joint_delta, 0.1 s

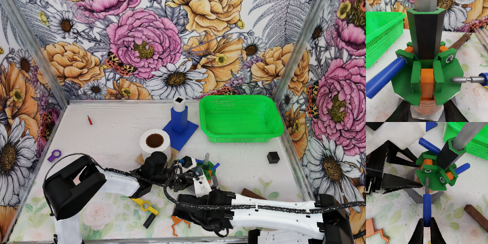R joints 75 67 48 -59 43 54, 166 -135 139, 70 -5 -71, 18 -95 24, 10. L joints -49 109 47 40 28 12, 253 -108 90, 17 -93 -33, -98 -18 -1, 43. Camera -145 -50 876, 65 -1 -76, -2 -100 0

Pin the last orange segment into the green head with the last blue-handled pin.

R499503511498499498490 L500500500500500500457
